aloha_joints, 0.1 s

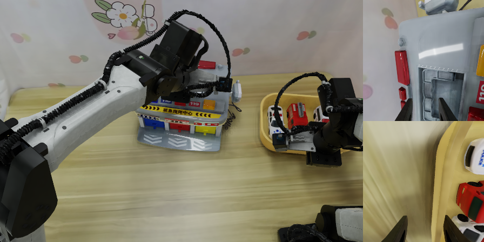R joints -7 72 37 -50 1 -83, 194 -339 48, 9 -3 -100, 97 -24 9, 47. L joints -46 113 96 -34 -8 68, 382 -53 173, 53 -36 -77, -75 23 -62, 33. Camera -47 25 752, 48 -7 -88, -14 -99 0
[-0.803, 1.972, 1.679, -0.597, -0.135, 1.181, 0.35, -0.124, 1.263, 0.645, -0.865, 0.017, -1.455, 0.50]

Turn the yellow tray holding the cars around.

[-0.804, 1.987, 1.670, -0.580, -0.148, 1.174, 0.34, -0.131, 1.284, 0.643, -0.816, 0.014, -1.453, 0.49]
